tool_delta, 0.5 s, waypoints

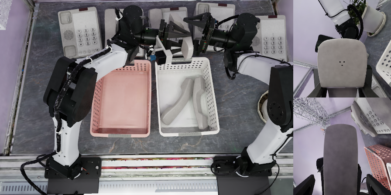R 118 601 426, -96 3 27, -7 93 -35, 83. L 118 582 375, 99 1 -15, -6 94 -35, 48. Camera 796, -1 95 30, 100 1 0

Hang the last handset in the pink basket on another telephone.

R508500505501501501501 L500500500500500500456
